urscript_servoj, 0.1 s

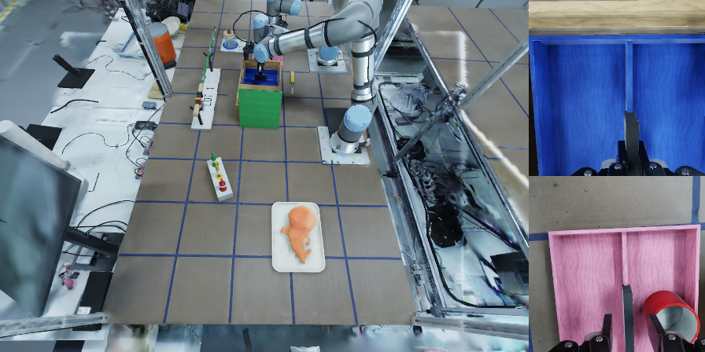R joints 74 -95 133 -130 -89 -194, 399 -345 94, 0 0 -100, 4 100 0, 32. L joints -120 -114 -96 -60 90 -28, 459 -50 109, 0 0 -100, -3 -100 0, 11. Camera 455 1131 1014, -2 -48 -87, -100 -1 3
servoj([1.2954, -1.6615, 2.3254, -2.2706, -1.5591, -3.3784]) # right
rq_move(159) # right
servoj([-2.0989, -1.9868, -1.6801, -1.0437, 1.5634, -0.4822]) # left
rq_move(222) # left

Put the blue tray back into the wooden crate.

rq_move(158) # right
servoj([-2.0891, -1.9873, -1.6990, -1.0242, 1.5628, -0.4709]) # left
rq_move(255) # left
